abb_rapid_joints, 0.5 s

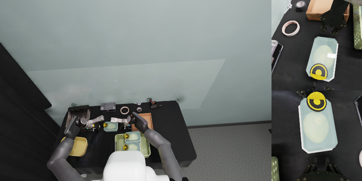R joints 61 -3 -71 -39 9 25 41, 560 118 52, 26 51 -82, 97 -15 21, 20. L joints -60 48 74 -57 -24 4 -56, 561 298 59, 29 -51 -81, -95 -28 -16, 21. Camera -86 -53 1283, 67 0 -75, -4 -100 -3
T_ROB_R: MoveAbsJ [61.1,-3.0,-70.8,-39.5,9.4,25.0,41.1], vmax, fine, tool0;
T_ROB_R: g_MoveTo 20.3;
T_ROB_L: MoveAbsJ [-60.3,48.0,74.4,-57.1,-24.1,3.8,-55.7], vmax, fine, tool0;
T_ROB_L: g_MoveTo 21.1;

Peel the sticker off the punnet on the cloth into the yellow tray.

T_ROB_R: MoveAbsJ [59.9,1.2,-64.3,-53.7,19.6,44.1,31.9], vmax, fine, tool0;
T_ROB_R: g_MoveTo 36.0;
T_ROB_L: MoveAbsJ [-55.8,54.0,62.8,-71.0,-46.6,39.1,-38.8], vmax, fine, tool0;
T_ROB_L: g_MoveTo 22.1;
